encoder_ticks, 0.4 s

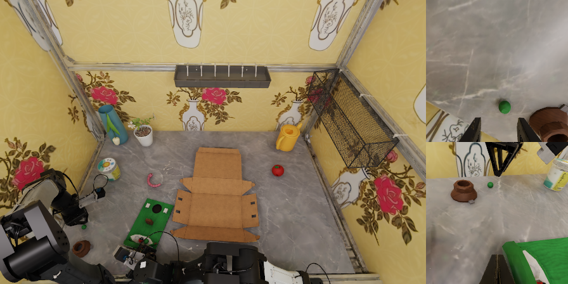R joints 85 134 73 43 25 -2, 123 274 45, 50 82 -30, 87 -47 17, 0. L joints 35 97 65 -57 0 84, 239 474 58, 0 1 -100, -75 -66 0, 34. Camera -68 -16 845, 66 -2 -75, -2 -100 1
3011,3577,2876,2533,2336,2029,0,2442,3147,2783,1394,2044,3000,34

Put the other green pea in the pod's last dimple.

3011,3577,2876,2533,2336,2029,0,2434,3163,2798,1394,2044,2997,34
